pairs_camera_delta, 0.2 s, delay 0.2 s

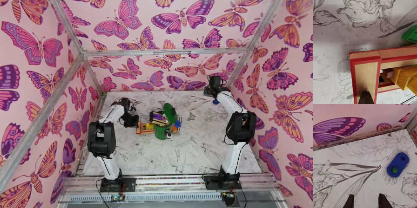R 403 -91 983, 23 -9 97, 96 19 -21, 30. L -133 158 910, 42 58 70, 91 -27 -32, 0. Camera 888, -1 -62 -78

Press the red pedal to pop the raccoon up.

R: position x=+52 y=+29 z=+36 rotation rx=-2.6 ry=-2.5 rz=+0.4 grip=+1 | L: position x=+6 y=-8 z=-11 rotation rx=+0.6 ry=-0.5 rz=+0.0
